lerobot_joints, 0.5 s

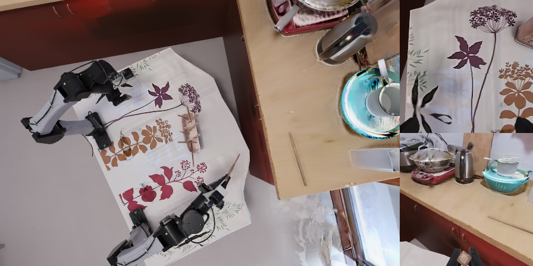R joints 9 92 109 -26 -10 -3, 478 -172 476, 93 33 -16, 34 -94 1, 9. L joints 12 76 98 -84 7 11, 273 324 307, 45 -1 -89, 0 -100 1, 92. Camera 439 -45 1285, 3 6 -100, 90 -44 0
{"right_j1.pos": 9.2, "right_j2.pos": 92.1, "right_j3.pos": 109.1, "right_j4.pos": -25.5, "right_j5.pos": -10.0, "right_j6.pos": -3.1, "right_grip.pos": 10, "left_j1.pos": 12.3, "left_j2.pos": 76.3, "left_j3.pos": 97.7, "left_j4.pos": -84.3, "left_j5.pos": 6.7, "left_j6.pos": 10.7, "left_grip.pos": 100}

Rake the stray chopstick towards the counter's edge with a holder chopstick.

{"right_j1.pos": 1.1, "right_j2.pos": 98.8, "right_j3.pos": 107.0, "right_j4.pos": -9.2, "right_j5.pos": -14.9, "right_j6.pos": -2.4, "right_grip.pos": 0, "left_j1.pos": 12.3, "left_j2.pos": 76.3, "left_j3.pos": 97.7, "left_j4.pos": -84.3, "left_j5.pos": 6.7, "left_j6.pos": 10.7, "left_grip.pos": 100}
